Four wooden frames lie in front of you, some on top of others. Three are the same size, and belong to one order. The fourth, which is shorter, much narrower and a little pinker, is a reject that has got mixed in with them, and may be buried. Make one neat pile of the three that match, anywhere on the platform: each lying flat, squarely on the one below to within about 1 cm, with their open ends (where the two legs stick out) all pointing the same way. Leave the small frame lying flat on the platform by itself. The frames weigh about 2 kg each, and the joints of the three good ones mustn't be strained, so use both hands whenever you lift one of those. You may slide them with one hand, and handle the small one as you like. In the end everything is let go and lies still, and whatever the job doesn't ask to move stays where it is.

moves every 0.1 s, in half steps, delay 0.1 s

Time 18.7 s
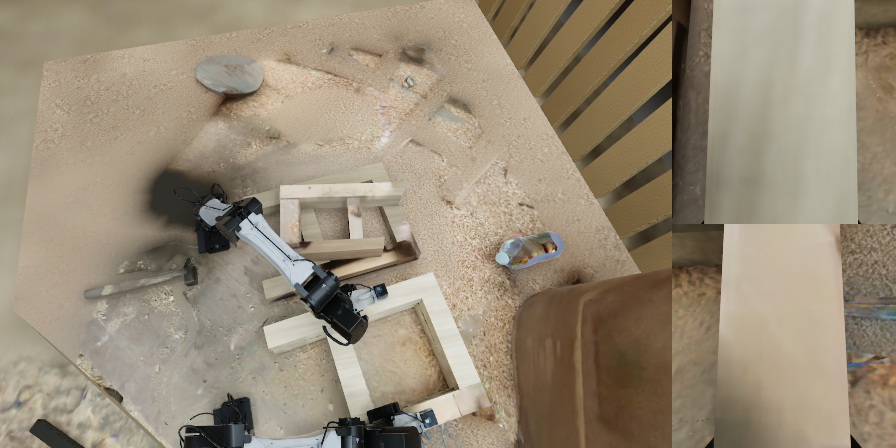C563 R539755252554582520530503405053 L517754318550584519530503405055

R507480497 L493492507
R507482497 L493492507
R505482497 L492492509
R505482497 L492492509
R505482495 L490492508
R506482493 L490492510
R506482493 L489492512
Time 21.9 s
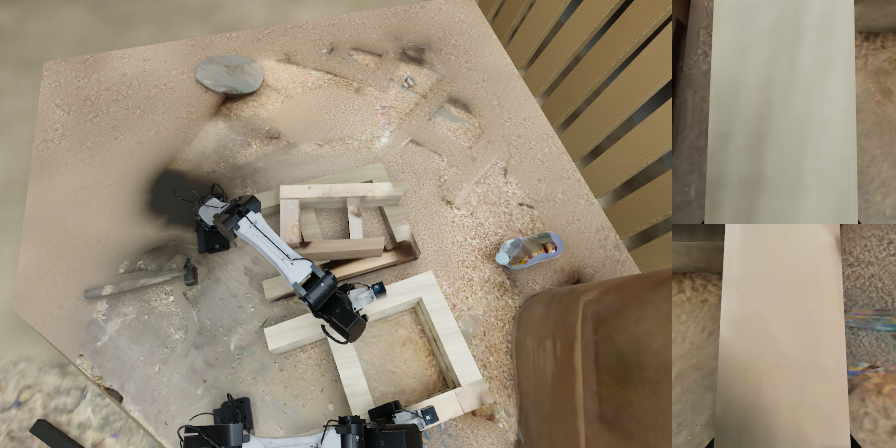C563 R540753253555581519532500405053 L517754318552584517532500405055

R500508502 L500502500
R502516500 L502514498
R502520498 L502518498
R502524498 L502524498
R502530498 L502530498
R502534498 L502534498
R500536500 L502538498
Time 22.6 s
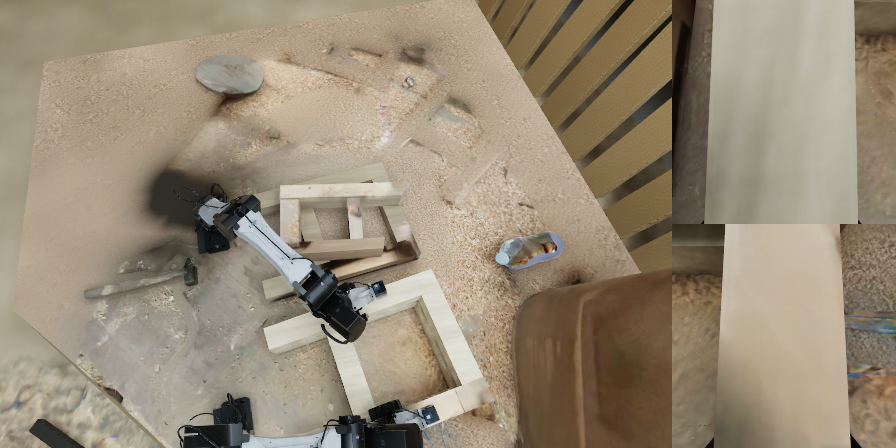C563 R540752253556581520533500406053 L517754319552584518532500405055

R498540500501504504490 L500538500
R498540502501504506490 L498536500
R498538502501504506490 L498534500
R498538502501504506490 L498534500
R498538502501504506490 L498534502
R496538501501504506490 L498534500
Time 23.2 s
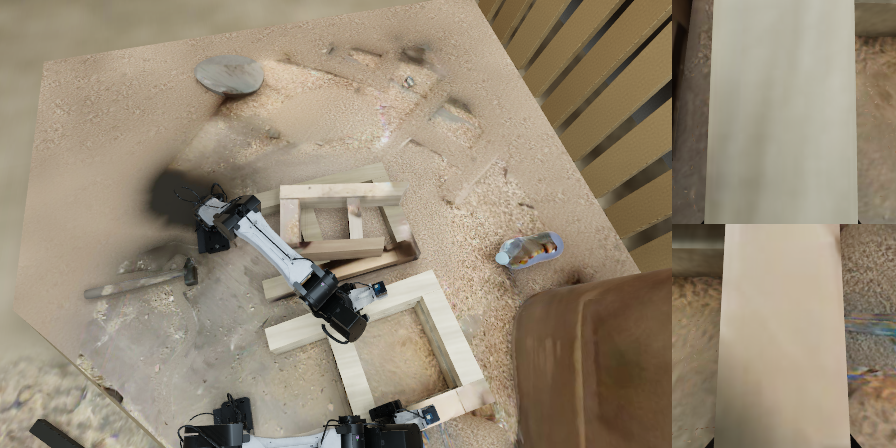C563 R541753253556580519533500405053 L517754319552583518532500405055

R496536499501504506490 L498532500
R496528497499504504490 L498528498
R497520495499504504490 L499522496
R497514495 L499518496
R495510495 L499512496
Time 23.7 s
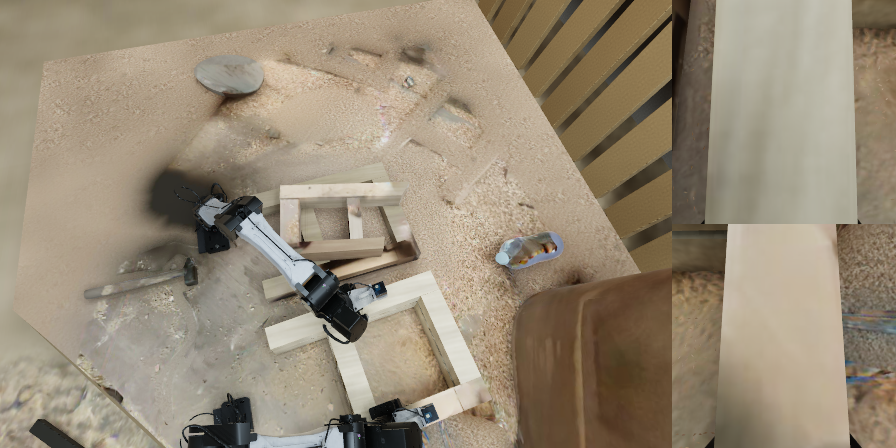C563 R541757254556581520533501406053 L517757319551584518533501406055

R495506495 L499508496
R495502495 L499506496
R495502495 L499506496
R490510490498508508490 L486522497502504509490
R485520483498510512490 L474540499505506517490
R485522483498512512540 L470544498504506519540
R483524482498512512540 L465548499506508522540
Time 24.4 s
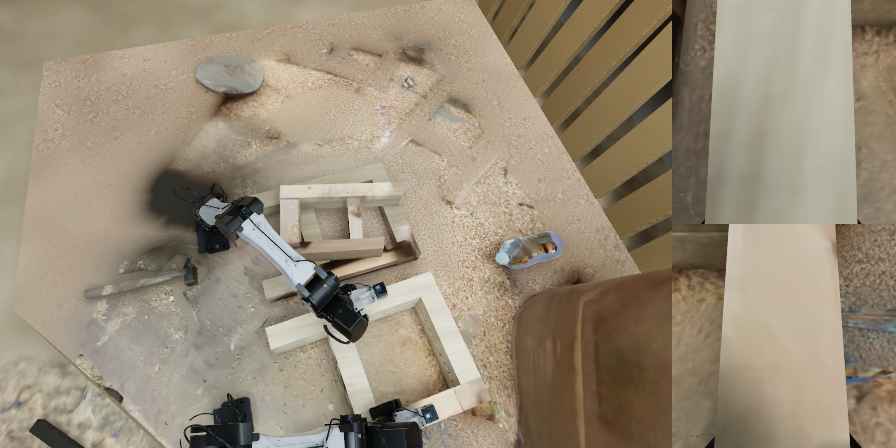C563 R541757253556581520533501405058 L518758319551584518533500406060

R485520485498510512536 L467542499504506519534
R482518488498508512500 L451546502509508528500
R484516491500508510500 L445542499509510528500
R485510493500506508500 L445538499509510528500
R481492492500506508500 L439522498508510530500
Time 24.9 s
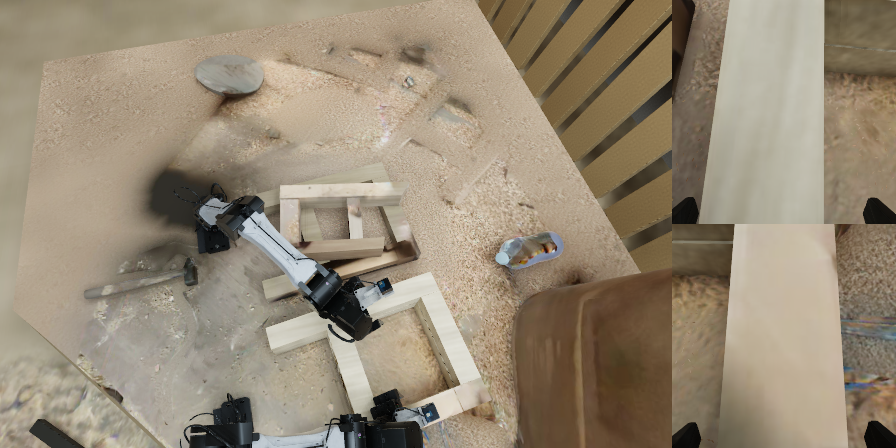C563 R542756254558579520534500406093 L525753319561577518537493407094

R476474489500506510500 L432504494508510532500
R466450485500508510500 L420482492507512534500
R459434481499508514500 L407474493510514539500
R453440478501510516500 L398484500516516544500
R449456477500510520500 L394494499517516546500
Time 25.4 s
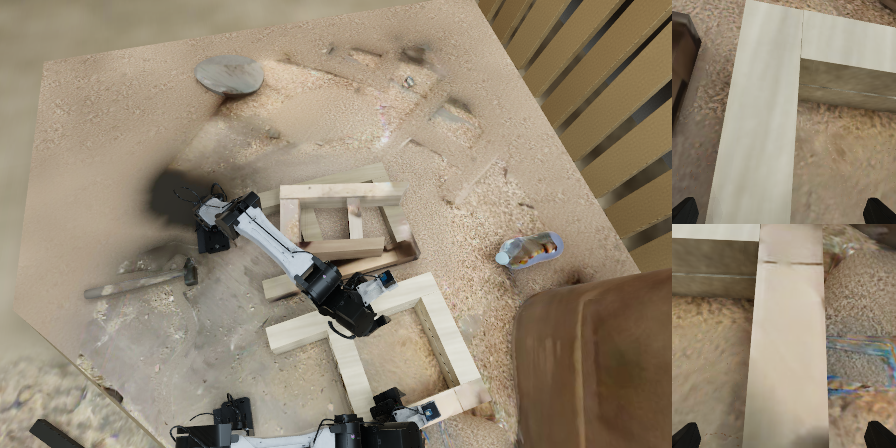C563 R542741255563575522536497407093 L527738318567572517539485409094

R451488478501512525500 L392522509518518551500
R455508479500512529500 L394542519519520555500
R464520478501512527500 L396556548519522559500
R469520479499512524500 L395562564516526560500
R474520478500512520500 L395566583513530564500
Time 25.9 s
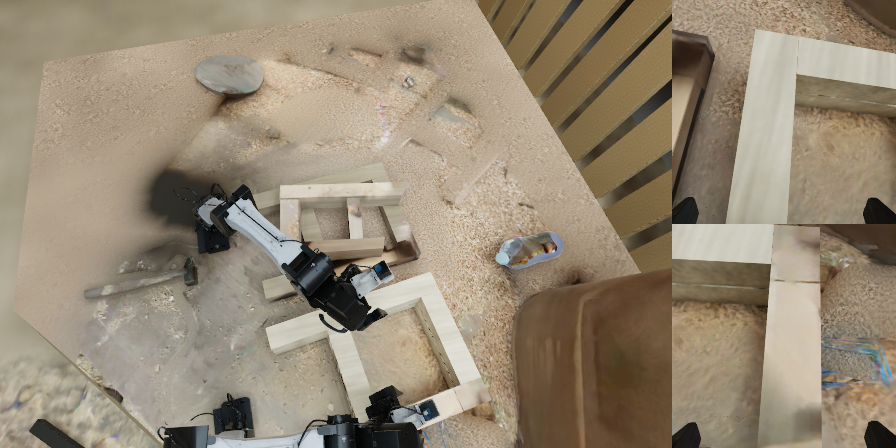C563 R539736255560576523537498407093 L522730323565574518539489409094

R478516479500514520500 L404564582508532563500
R480516480500514518500 L406564571504534562500
R480514478500514518500 L409574535503534558500
R480518480500514518500 L408580530502536560500
R480518480500514518500 L405584536502538562500
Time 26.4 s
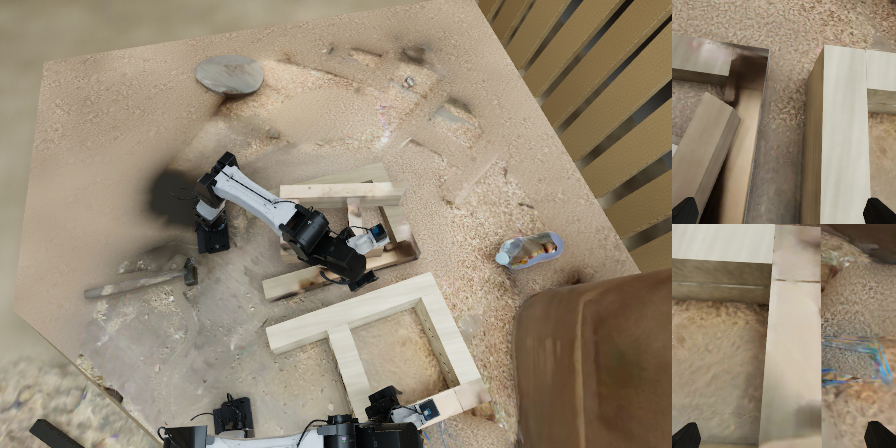C563 R539735255560577523537498407093 L519727342561578517537492408094

R482516480500514518500 L400584551499538565500
R482516480500514518500 L406576538498534561500
R482516480500514518500 L405572534496536558500
R482518480500514518500 L400576529496538560500
R482520480500514520500 L394584540495540564500
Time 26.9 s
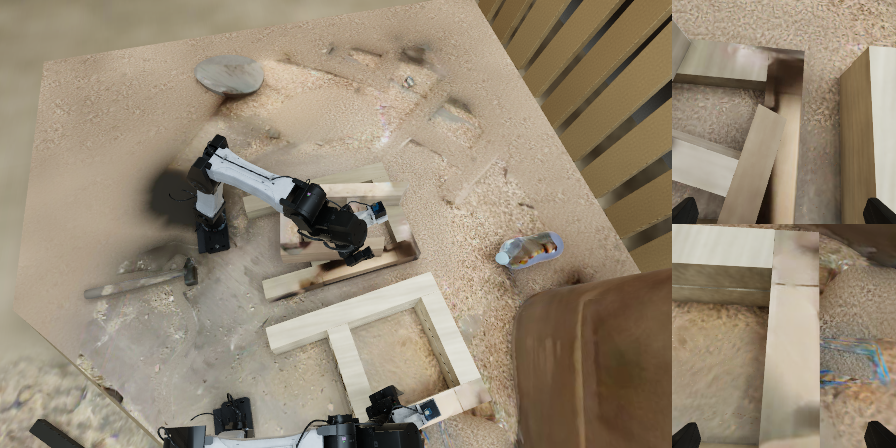C563 R539733255560576523537498407093 L516727357555582515532496406094

R482520480500514518500 L401580525494536560500
R482520480500514518500 L401578527492536562500
R482522480500514520500 L397580524491538564500
R482520480500514520500 L393582533489540565500
R482522480498514520500 L394580519489536563500
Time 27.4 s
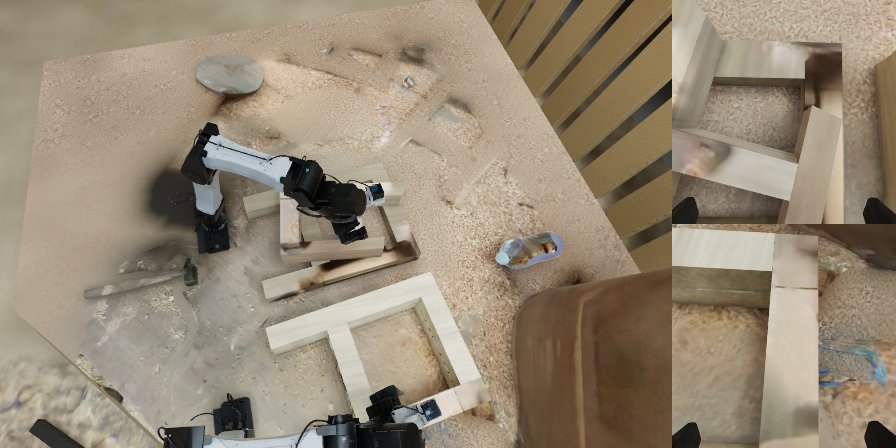C563 R539731255561576523537498407093 L514728373550586515528500404094

R482526480500514520500 L392580517487538563500
R480528478500514520500 L391580513485540564500
R482528478500514520500 L387582524482540566500
R482526480500514520500 L392578509481534563500
R482526480500514520500 L393578505479536561500
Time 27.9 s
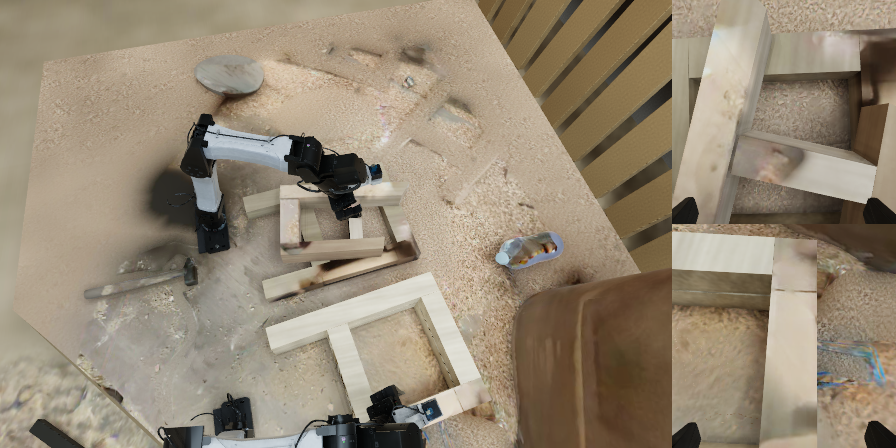C563 R539731255561576523537498407093 L511729390542589516525505403094

R482526480500514520500 L394578499477538561500
R482528478498514520500 L393578503475538562500
R482528478498514520500 L396576499473534560500
R483528482498512518500 L399574484472532558500
R487526485499512516500 L405574464468532555500
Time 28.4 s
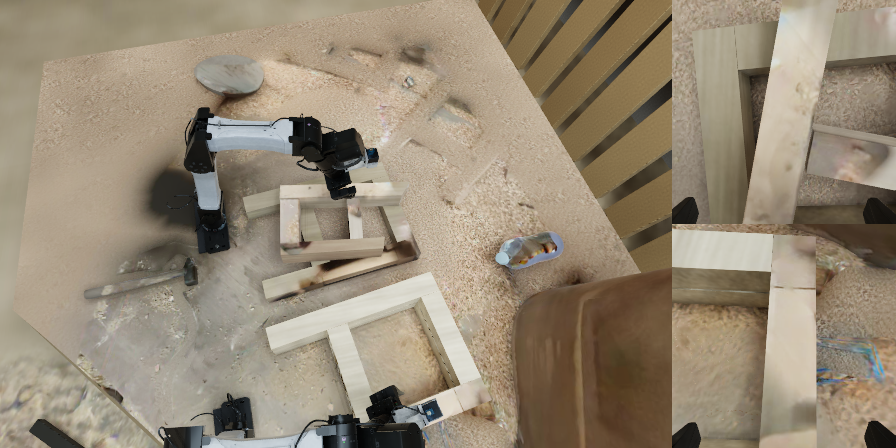C563 R539731254559578522536499407093 L508731403536592517519510402094

R490520488500508512500 L409574457469532553500
R494510491499506506500 L413572454467528552500
R499502496 L415572448467528552500
L417574444465526550500
R502496500 L422572441463524550500
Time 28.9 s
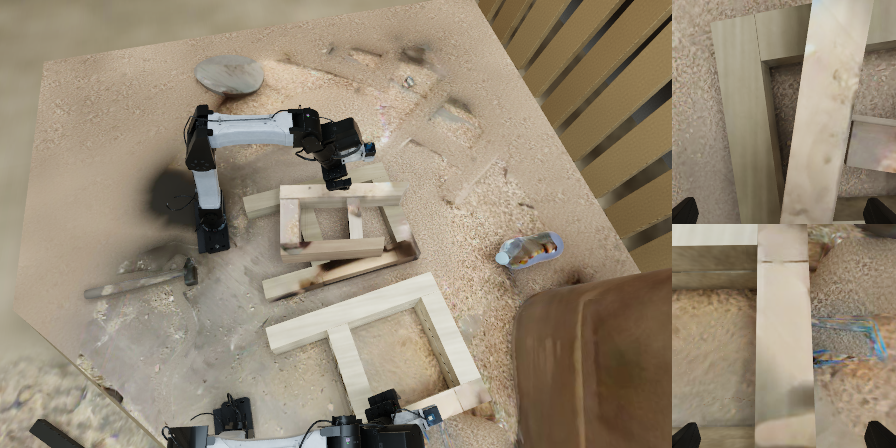C563 R537734252555582518531500405093 L505732410532593517514513402094

R502496502 L424574442463524550500
R502496502 L425574440463522550500
R502496502 L428572434464522548500
R502496502 L429568428462522545500
R502496502 L432566425463520543500
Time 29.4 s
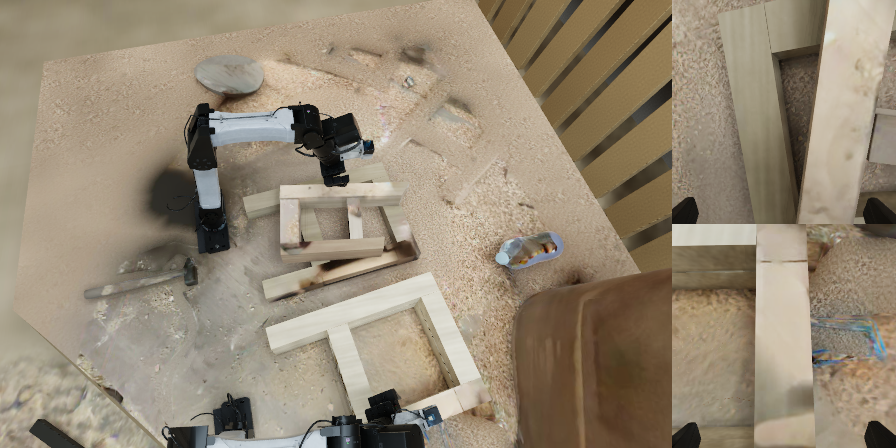C563 R537734252555582518531500405093 L503733413530594517513514402094

L432566425463520543500
R502496502 L432566425463520543500
L432566425463520543500
L433562427463516541500
L436550434466512536500
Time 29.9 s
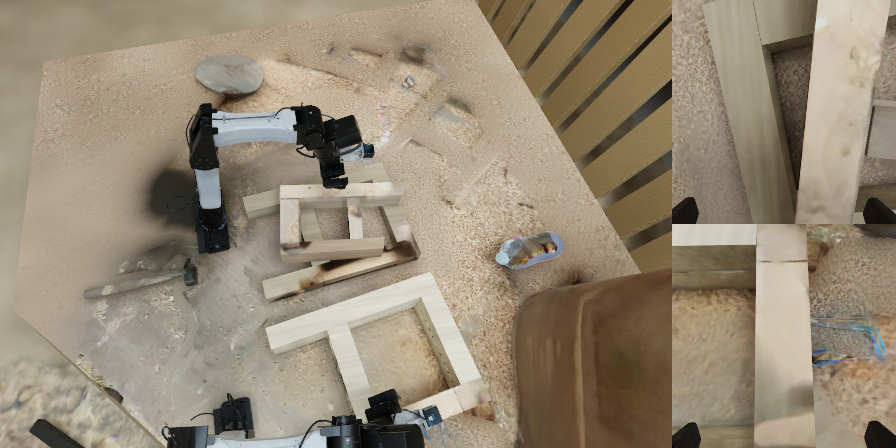C563 R537734252555582518531500405093 L502736411525596514508512401094

L444530446472508529500
L454514454477506522500
L466506465483504515500
L474504476487502512500
L484502487491500506500
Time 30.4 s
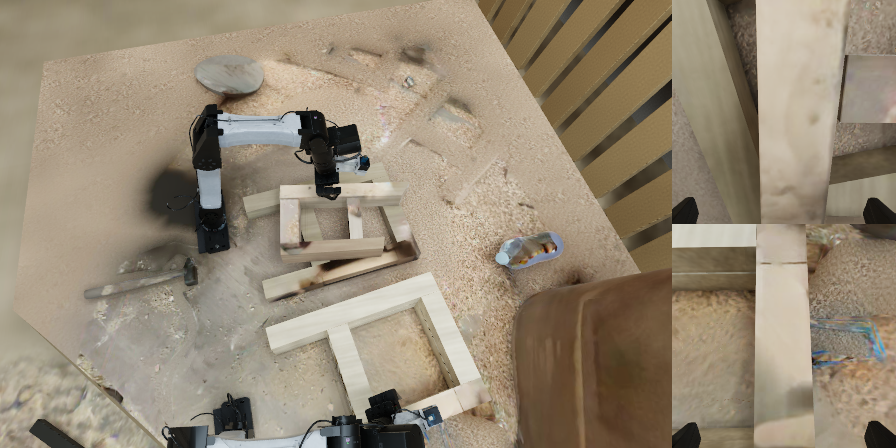C563 R537734252555581518531500405093 L496741405514599503503502400094

L491500494495500503500
hold
hold
L501500504
L501498504
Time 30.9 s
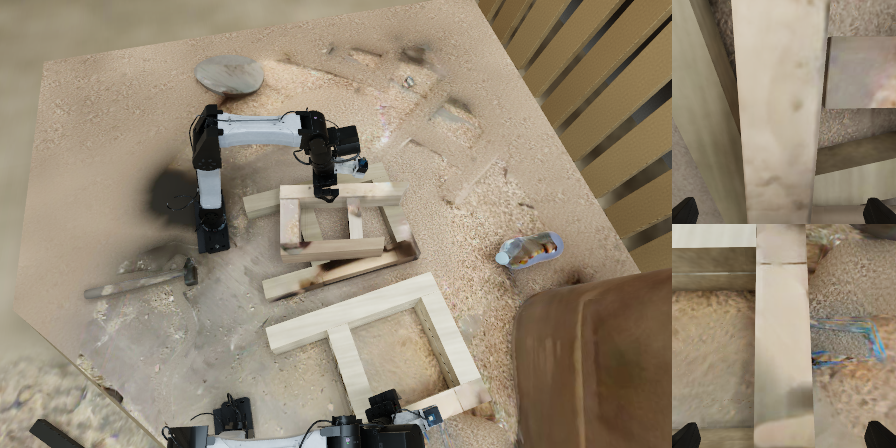C563 R537734252555581518531500405093 L495741403512599499503499400094

hold
L504520503
L504542503
L507556504
L515552505
L522542504504500493500
L524530505504500493500
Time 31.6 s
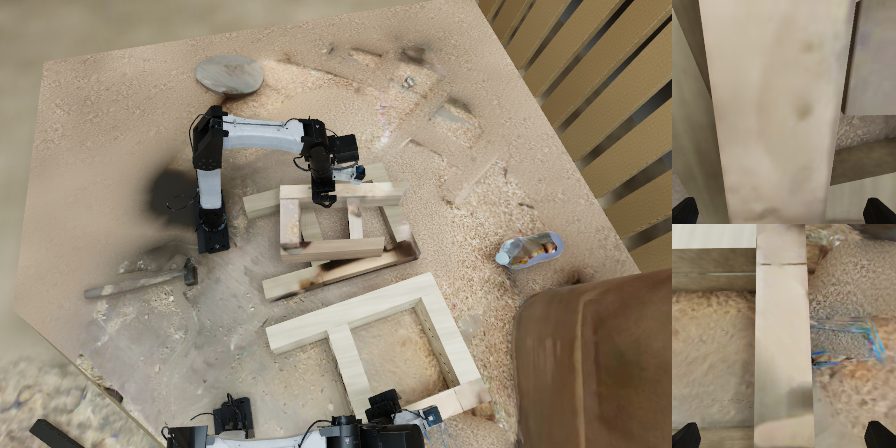C563 R537734252555581518531500405093 L493750403509600499503498400094

L519526506503498495494
L517522506503498495494
L513524505
L511524506
L511520506
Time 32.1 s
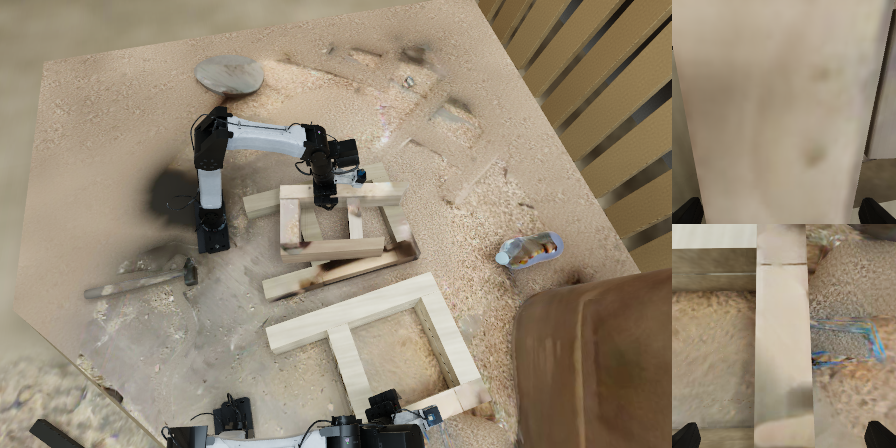C563 R537734252555581518531500405093 L494755403510599499503498400089

L511518504502498498488
L511518504502498498488
L509514506502498498493
L507510506
L507502506
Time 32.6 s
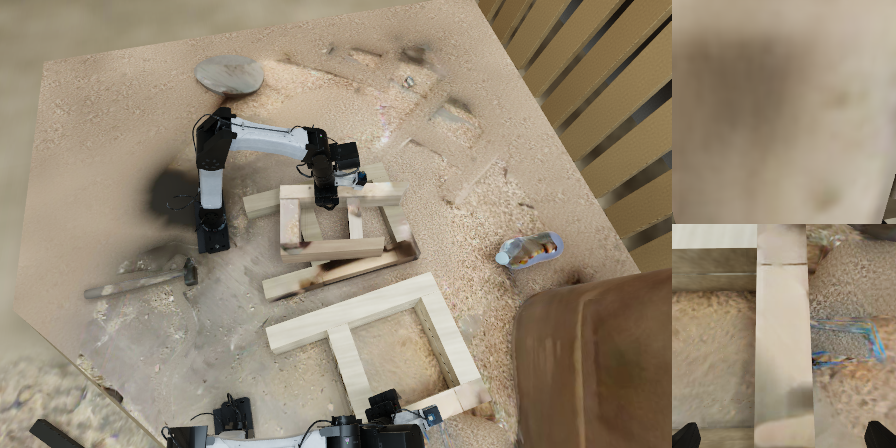C563 R537734252555581518531500405093 L495757403510599499503498400077

L507500504
L507500504
L507500506
L507500506
L507500506
L507500504
L507500504
L507498504
L507498504
L505496503501500496460
L505496503501500496460
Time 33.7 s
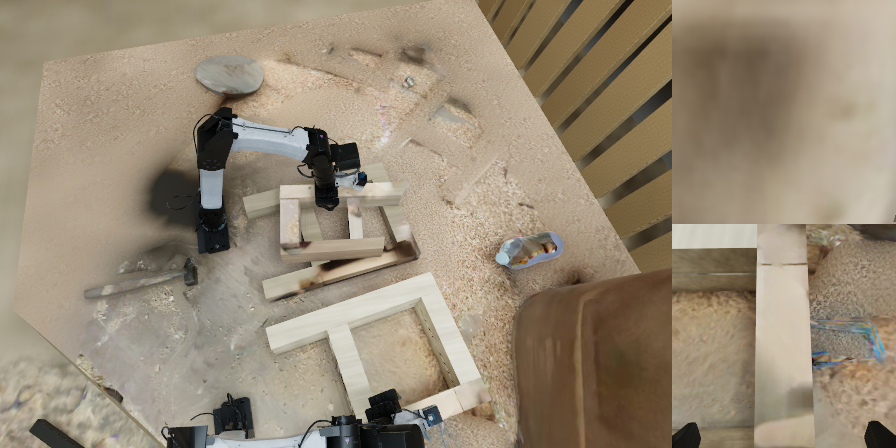C563 R537734252555581518531500405093 L495758403511599499503498400059

L504496501500500498460
L502496500500500498460
L502496498500500498460
L502496500500500498460
L502496500
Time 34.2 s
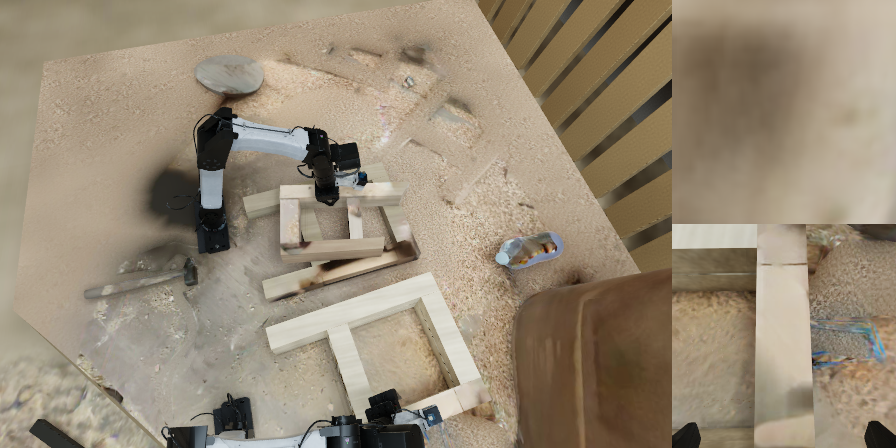C563 R537734252555581518531500405093 L495758404511599499503499400045

L502496500
L502496500
L502496500
L502496500
L502496500
L502496500
L502496500
L502496500
L502496500
L502496500
hold
L502496500
hold
L502496500
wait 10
L502476500
L500452498
L500430498
L502410498
L503418496
L505432487489500494490
L509448477484500491490
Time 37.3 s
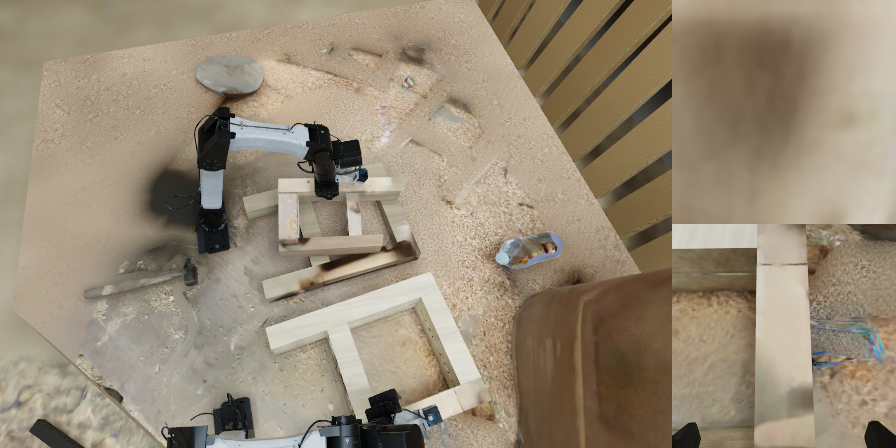C563 R537734252555581518531500405093 L494752407506599509502508400045

L514452472482502488490
L516452473482502486490
L516452473482502486490
L518454471480502486490
L518458473482502486490
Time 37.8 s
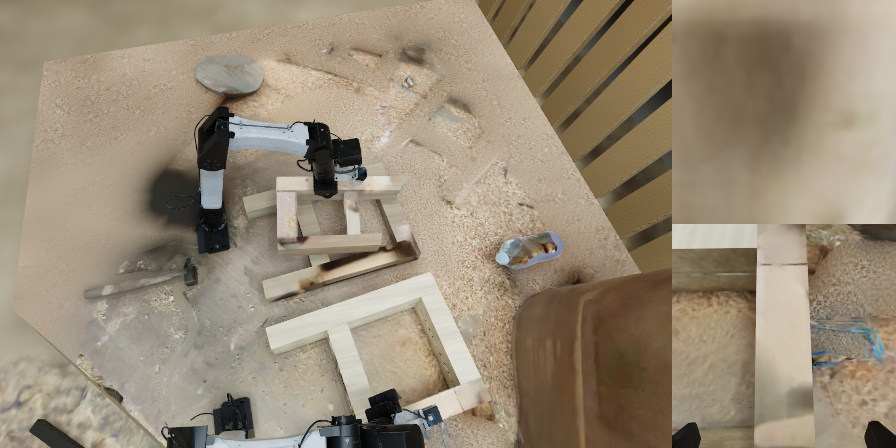C563 R537734252555581518531500405093 L493751407504600509502508400045

L522466472483502484490
L518476473482502486490
L511484474482502488490
L509486477486502491490
L508486481487502491490
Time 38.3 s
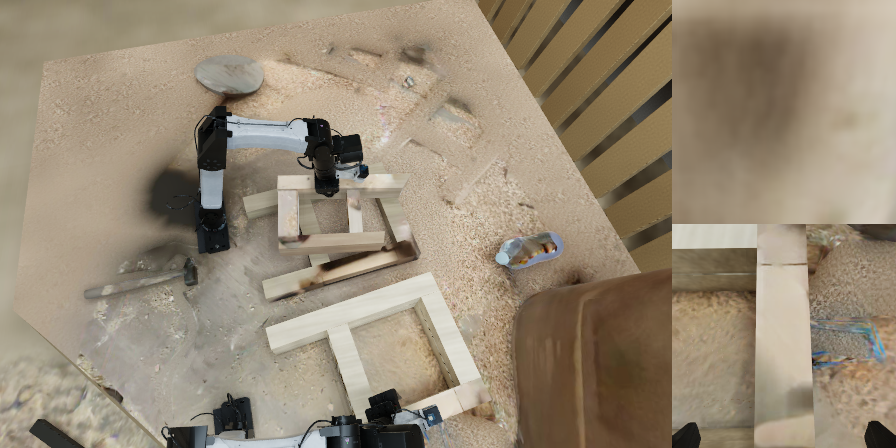C563 R537734252555581518531500405093 L494748405507600504503504400045

L507488487491502492490
L506490491495500493490
L505494495
L505500497
L504506499
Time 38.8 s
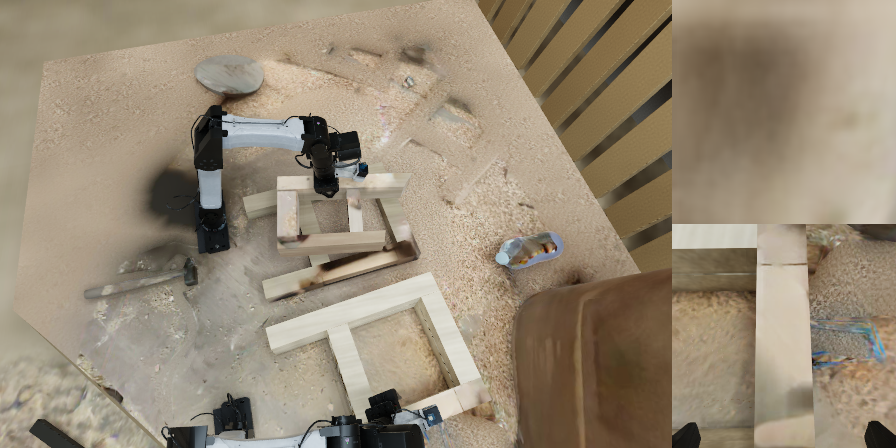C563 R537734252555581518531500405093 L495745404511599501502501400045

L504508499
L504508499
L502508498
L500508498
L498508498
